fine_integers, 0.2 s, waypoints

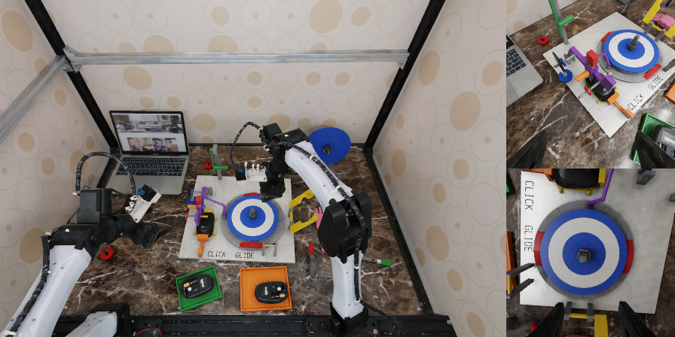R 366 -92 173, 2 28 -96, 100 4 4, 55. L 257 221 190, 54 -51 -67, -69 -73 0, 90. Camera -135 -54 879, 65 0 -76, -1 -100 0
36551,-9234,17343,-20318,-21335,-3299,5485,25661,22095,18963,24416,-9697,10845,8993

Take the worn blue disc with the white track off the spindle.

35342,-5416,10606,-22252,-21044,-1218,5466,25688,22122,18962,24468,-9635,10743,8996
